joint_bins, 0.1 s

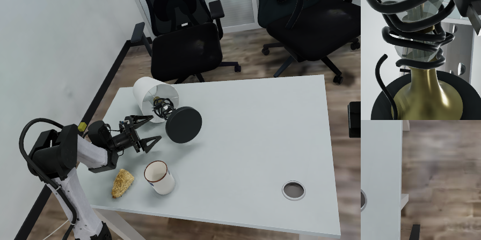R joints -13 76 98 -86 -7 -12, 267 -349 298, 45 2 -89, 2 -100 -2, 92. L joints 17 116 44 59 71 -84, 422 269 109, 57 -82 -7, 12 0 99, 91. Camera -146 -197 805, 61 38 -70, 24 -93 -29

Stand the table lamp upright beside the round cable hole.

128 128 128 128 128 128 255 121 131 130 134 120 124 255
